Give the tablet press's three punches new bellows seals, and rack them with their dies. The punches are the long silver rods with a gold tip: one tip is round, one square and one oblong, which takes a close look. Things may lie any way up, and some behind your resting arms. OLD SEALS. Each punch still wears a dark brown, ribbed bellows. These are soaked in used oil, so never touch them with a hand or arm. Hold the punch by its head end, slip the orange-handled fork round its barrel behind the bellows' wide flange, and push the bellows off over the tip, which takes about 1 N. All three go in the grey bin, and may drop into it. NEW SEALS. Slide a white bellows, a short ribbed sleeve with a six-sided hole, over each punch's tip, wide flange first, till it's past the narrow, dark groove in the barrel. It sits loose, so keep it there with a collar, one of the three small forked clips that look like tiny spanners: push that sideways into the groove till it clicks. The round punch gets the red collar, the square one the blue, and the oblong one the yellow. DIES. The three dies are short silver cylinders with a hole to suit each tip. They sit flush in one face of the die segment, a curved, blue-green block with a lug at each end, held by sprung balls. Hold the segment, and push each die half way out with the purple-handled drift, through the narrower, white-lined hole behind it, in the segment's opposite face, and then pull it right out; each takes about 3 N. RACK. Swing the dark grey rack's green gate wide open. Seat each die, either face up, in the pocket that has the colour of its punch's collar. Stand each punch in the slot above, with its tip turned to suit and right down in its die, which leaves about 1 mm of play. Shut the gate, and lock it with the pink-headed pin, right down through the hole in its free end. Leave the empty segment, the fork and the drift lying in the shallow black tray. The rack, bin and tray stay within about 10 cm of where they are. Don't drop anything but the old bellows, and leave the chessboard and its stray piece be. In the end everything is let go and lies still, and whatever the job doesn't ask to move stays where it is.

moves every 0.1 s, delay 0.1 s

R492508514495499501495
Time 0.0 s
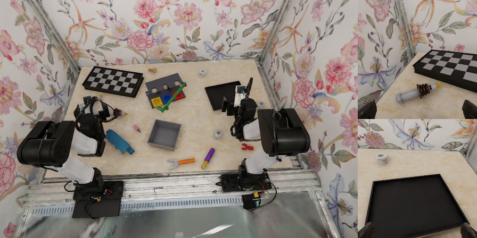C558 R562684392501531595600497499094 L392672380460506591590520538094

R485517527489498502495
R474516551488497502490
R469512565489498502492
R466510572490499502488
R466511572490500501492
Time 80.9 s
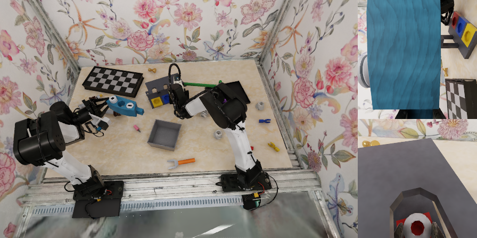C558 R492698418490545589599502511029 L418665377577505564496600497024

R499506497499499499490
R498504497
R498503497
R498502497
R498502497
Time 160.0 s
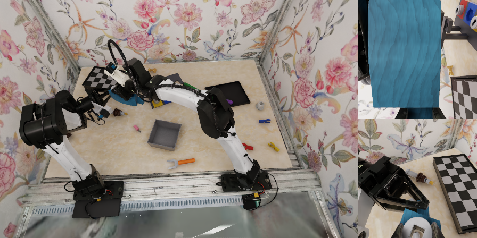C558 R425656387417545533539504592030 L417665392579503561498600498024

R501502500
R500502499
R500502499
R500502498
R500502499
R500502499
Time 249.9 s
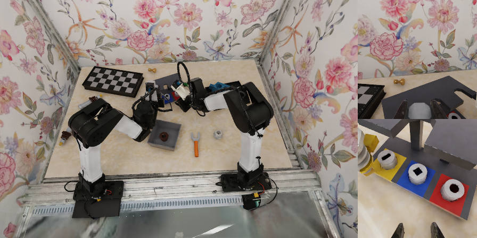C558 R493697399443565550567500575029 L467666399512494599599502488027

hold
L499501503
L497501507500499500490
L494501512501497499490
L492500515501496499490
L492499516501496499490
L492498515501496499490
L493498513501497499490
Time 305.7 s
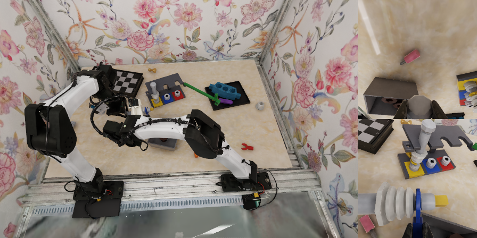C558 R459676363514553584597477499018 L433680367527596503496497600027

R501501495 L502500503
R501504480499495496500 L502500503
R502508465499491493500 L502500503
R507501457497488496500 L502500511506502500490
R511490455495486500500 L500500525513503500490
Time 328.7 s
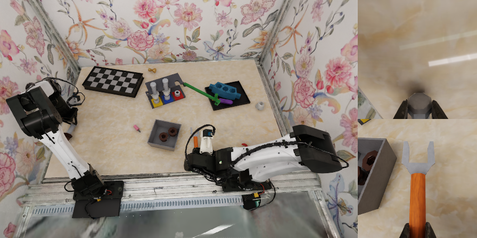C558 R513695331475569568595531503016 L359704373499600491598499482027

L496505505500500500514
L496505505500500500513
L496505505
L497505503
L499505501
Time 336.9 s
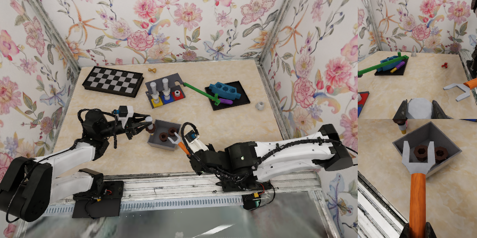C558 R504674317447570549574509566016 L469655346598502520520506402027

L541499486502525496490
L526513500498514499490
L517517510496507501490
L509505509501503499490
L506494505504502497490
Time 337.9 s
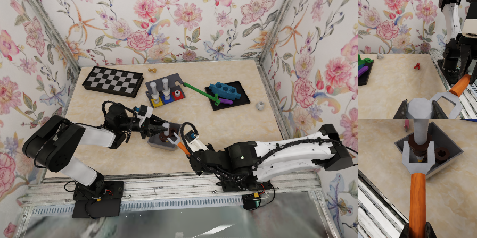C558 R503674317447570548574510567016 L483662344600503493493497400027

L502494501503501498490
L501497500
hold
hold
hold
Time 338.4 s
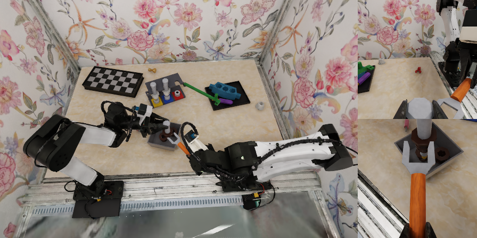C558 R503674317447570548574510567016 L483660344600501492492501400027

hold
R497501505500502498490
R494501510500505496490
R490500513500506495490
R488502513500506494490
R488500513500505495490
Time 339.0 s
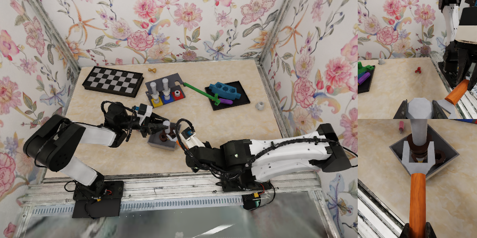C558 R502673320451571551577507563016 L483660344600501492492501400027

R486497512500505497490
R484494512500505498490
R483496512500505498490
R490498509500503498490
R496500505
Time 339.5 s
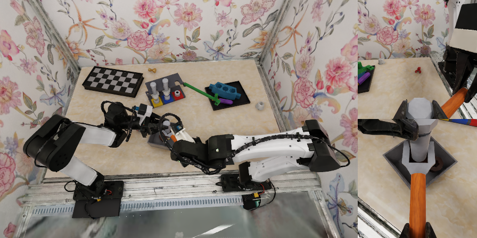C558 R495673325461575554582501557016 L483660344600501492492501400027

R499507501499501497490
R499515500499500494490
R499522500499500491490
R500525500499500490490
R500524499499500490490
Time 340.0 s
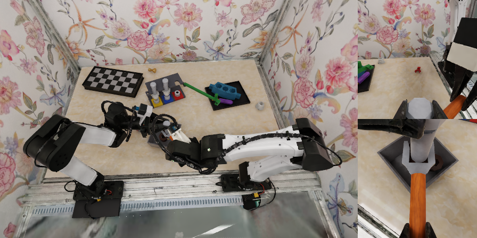C558 R494677326467577554582496557016 L483660344600501492492500400027

R500524499499500490490
R501524499499500490490
R501523499499500490490
R500515499499500494490
R500508500499500497490
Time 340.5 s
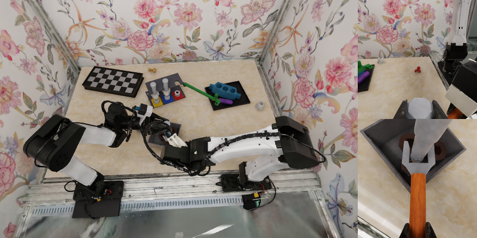C558 R494686326478582553581485557016 L483660344600501492492500400027

R500502499
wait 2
R501502499
R501502499
R501502499
R507499486500494502490 L497487496504499497490
R514496472500488505490 L493474491506499495490
R519494465500483509490 L489469491499495496490
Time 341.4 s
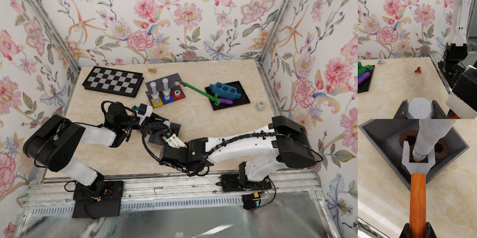C558 R495687324477582552580485558016 L483659343600500492492501400027

R519492466498482512490 L485472493490492499490
R522492490498489516490 L480496505468484505490
R527492512498497520490 L475522515449479510490
R534491532502506524490 L470542523434473512490
R535487541506510527490 L467549525428470512490
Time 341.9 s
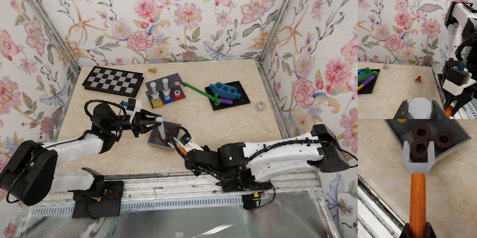C558 R505682320454576547574503567016 L476649342600497505505484401027

R537486546512513526490 L465549524427467510490
R538484549516515523490 L464549522427466508490
R538483550517516513490 L463551519427465506490
R537483551516516504490 L463549518428464505490
R537481554512514496490 L463540516432462504490
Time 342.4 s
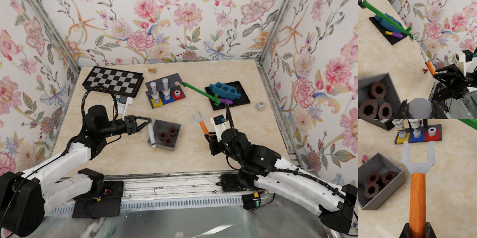C558 R526677342453552572588520543016 L463662349590522537539422451027

R540481557508513491490 L464534514435461504490
R542479561505510488490 L464532511437460505490
R541468565507506489490 L463533508437460506490
R542466568509502490490 L463535506437459508490
R544470568508499490490 L462534502438459509490
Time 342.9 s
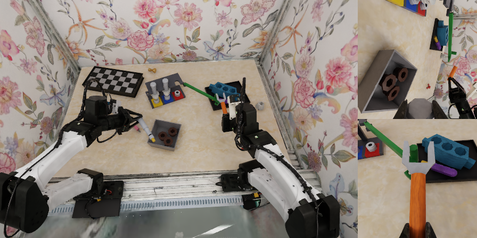C558 R548675365485558580599505515016 L451670357568556547544417535027

R544486567505495491490 L463531498440458512490
R543499566503492491490 L463529496441458514490
R541513563502489493490 L466525498446461516490
R540518562503488494490 L468523500449463517490
R541524557502489496490 L474519501459470515490
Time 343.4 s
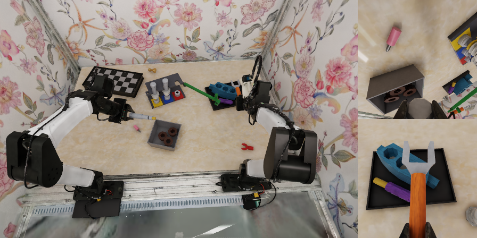C558 R567680388493566575599497511016 L442677364544585529522459588027

R542528552502492497490 L479516502467476512490
R527530537501493499490 L484511492476485508490
R511530523499493501490 L488507486483491506490
R498516512501494502490 L491505481487495504490
R495503509503494501490 L493504481489496503490
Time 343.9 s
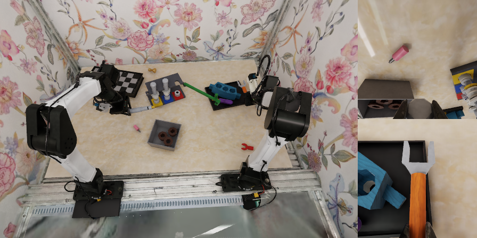C558 R583698404491573568599497516016 L436681371528595511500489599027

R496493508505496501490 L495503484490497502490
R496492508505496501490 L495503485491498501490
R496493507504497501490 L496503486492498501490
R496494506504497501490 L497503489494499501490
R497495505503498501490 L498503492495499501490
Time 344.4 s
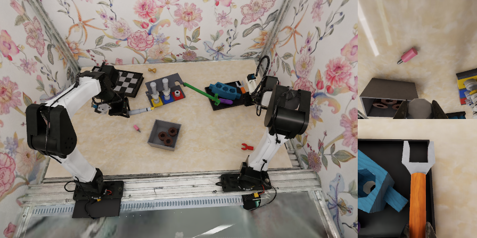C558 R583699405489573568598497518016 L435681369527596507498494600027

R498497503 L499502496
R498499502 L500501498
hold
hold
hold
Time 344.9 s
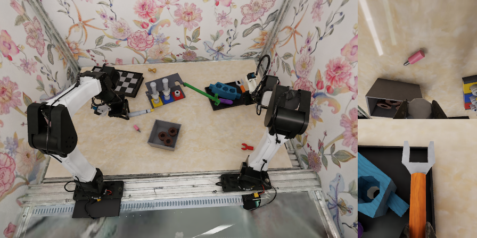C558 R582697407487570570598498520016 L435682366526597502497499600027

R501502499
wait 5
R502512500497495500490
R505523501494490500490
R504527500493490501490
R502527495493493502490
R496516492495495502490
R495508494497496502490
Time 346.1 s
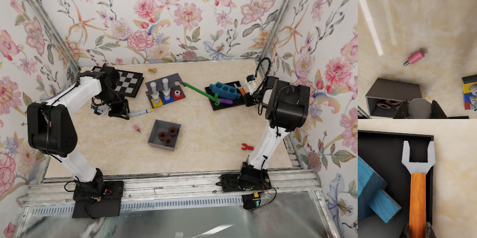C558 R584704408483574565596499526016 L435682366526597502497499600027

R497503496498498501514
R498502496498498501513
R498503496498499501511
R500504495
R500504495
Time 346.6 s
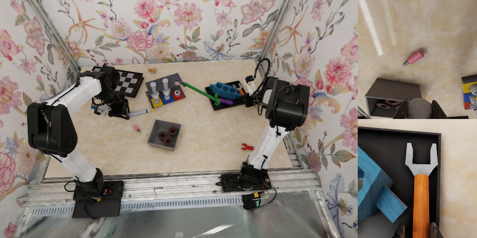C558 R583705408480574564596500530028 L435682367526596502497498600027

R500503496
R500503497
R500502498
hold
hold
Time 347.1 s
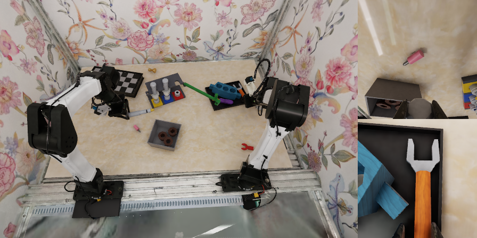C558 R583706407480575563595501530028 L435682367526596502497498600027

hold
R500488492
R500474484501501499500
R497463476500498496500
R494454472501494494500
R483461484497486492509
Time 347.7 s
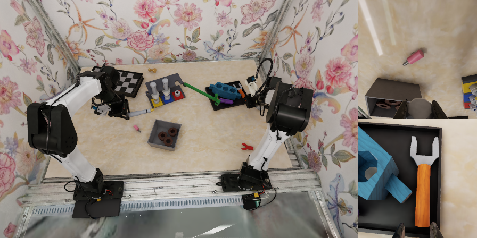C558 R583700403480575563595500530028 L435682367526596502497498600027

R474476493491479492509
R469486502486474493520
R465489506485471493515
R465495502483470493523
R466499498481470494516
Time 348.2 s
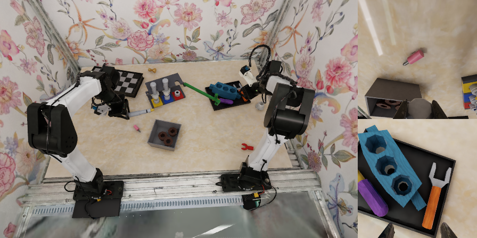C558 R575687407473581552584493554054 L435682367526596502497498600027

R467499499482470494514
R469498501484471493506
R470503502485472493500
R471507503486474493500
R474511505488479495500
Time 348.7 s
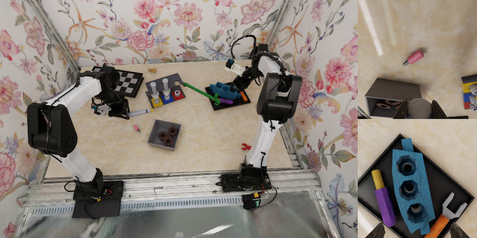C558 R564685415466589530559495581071 L435682367526596502497498600027

R478512506491483495500
R486508500493489497500
R492504495495493498500
R496502491496497499500
R497501492497498499500
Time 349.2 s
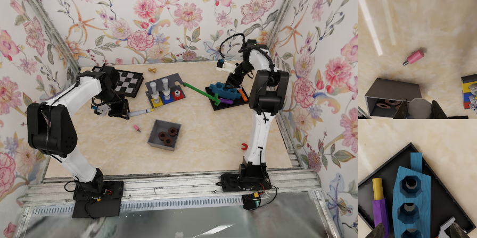C558 R558687419466592519544497590071 L435681367526596503497498600027

R497501494497499499500
R497501494497499499500
R497500495
R497500498
R497499500
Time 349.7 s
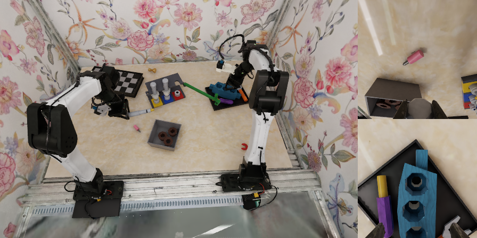C558 R558688417467593516543500590071 L435681367526596503497498600027

R498499501
hold
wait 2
R500512506503500500500
R499523511505500500500
R498535507503500500500
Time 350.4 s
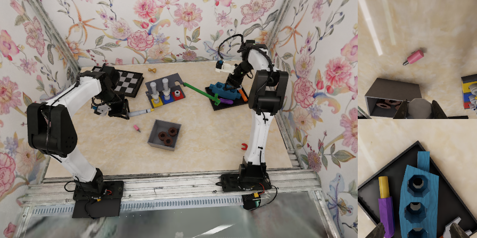C558 R557688418467593516543499590071 L435681367526596503497498600027

R496539503500500500500
R496533501
R497527500499500500500
R499516500
R500510500
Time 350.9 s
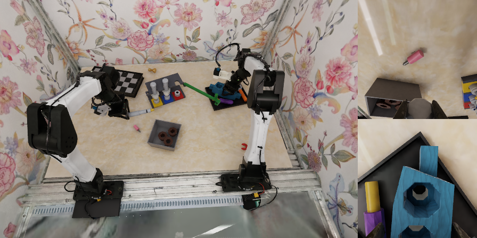C558 R556699418467593515542500591071 L435681367526596503497498600027

R500508499500501500460
R499507498499501501460
R499507498499501501460
R499506498499501501460
R500506497499501501460
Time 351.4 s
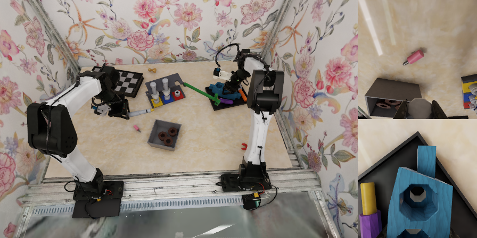C558 R556700418467593516542499591054 L435681367526596503497498600027

R500506497
R500506497
R500506498
R500506498
R500506498
R500506498
R500506498
R500506498
R500506498
R500506498
R500506498
R500506498
R500506498
R500506498
R500506498
R500506498
R501500499500500498490
R502494500501499496490
R498496498502498495490
R495497495502497494490
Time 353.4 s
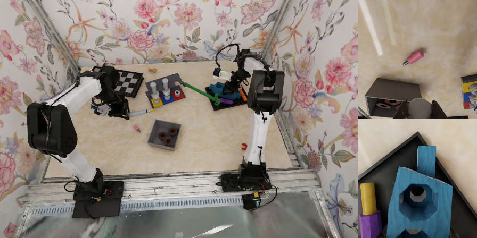C558 R556700418467593517542499591054 L435681367526596503497498600027

R495502494501497495490
R496506494499497496490
R497506494498497497490
R497506493498497497490
R497506493497498497490
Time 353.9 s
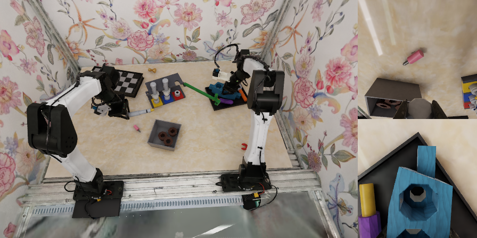C558 R556700418469593519541495591054 L435681367526596503497498600027

R497506492497498497490
R497506493497498497490
R497506493497497497490
R497506492497497498490
R497506492497498498490
R497506492497497498490
R497506493497497498490
R497506493496498498490
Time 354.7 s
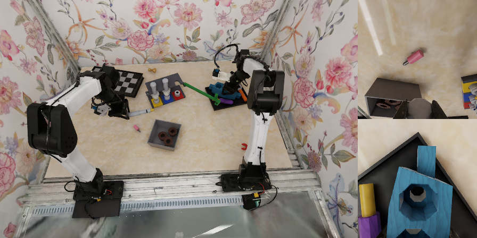C558 R556700418469593520541494591054 L435681367526596503497498600027

R497506493497498498490
R497506493497498498490
R497506493497498498490
R497506493497497498490
R497499489495497498490
R497492487494498498490
R497484491496498498490
R497476494497498498490
R499477496
R501478502
R502481506504499500490
R502481508505499500490
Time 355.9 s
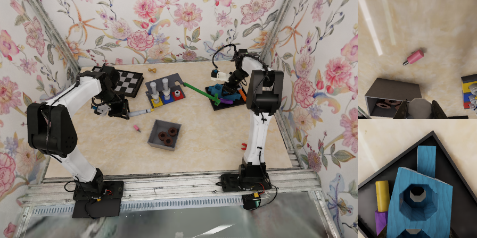C558 R554699415471595513540500592054 L435681367526596503497498600027

R502481508505499500490
R502481509505499500490
R502483508505499500490
R502486506504500500490
R501491502
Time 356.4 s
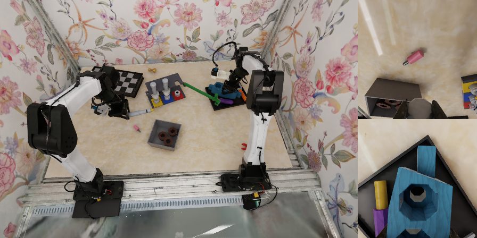C558 R555696416471595515539497592054 L435681367526596503497498600027

R500492501
R500492502
R500492502
R500493502
R500493502
R499496501
hold
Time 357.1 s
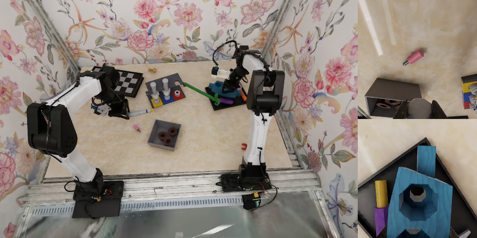C558 R555695416471594516539496592054 L435681367526596503497498600027

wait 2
R500502499
R500502499
R499502499
R499502499
R500502499
R500502499
R499502499
R500508501500500500490
R500515504502500500490
R500520502501500500490
R500524501
R500521501499500501490
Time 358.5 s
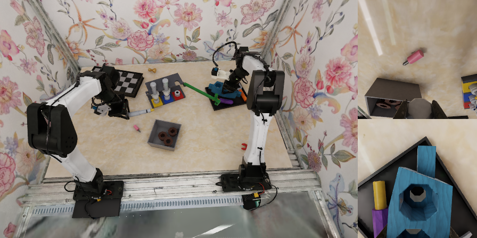C558 R555696416471594517539495592054 L435681367526596503497498600027

R500520500
R499517500
R499517499
R500515499
R500514500
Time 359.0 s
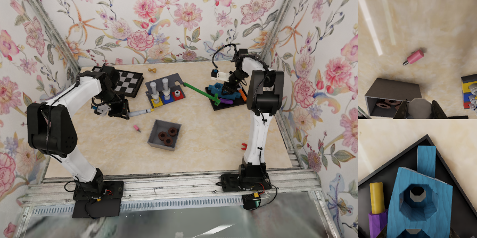C558 R554698416471594518539495592054 L435681367526596503497498600027

R500514499
R500514498
R500513498
R500509498
R500505499
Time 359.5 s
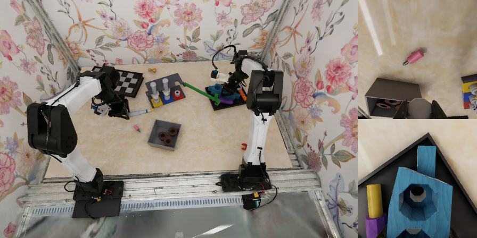C558 R554700416470594517539495592054 L435681367526596503497498600027

R500505499
R501505499
R500505499
R501505499
R500505499
R500505499
R500505499
R500505499
R500505499
R500504499499500499515
R500505499499500499515
R500504499499500499514
R501496499
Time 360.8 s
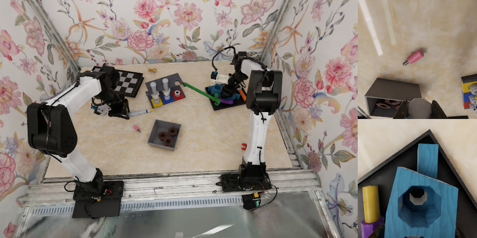C558 R554703417470594516539496592067 L435681367526596503497498600027

R501487500
R502486501
R502487500502500499500
R502487500501500499500
R503473499504500499500
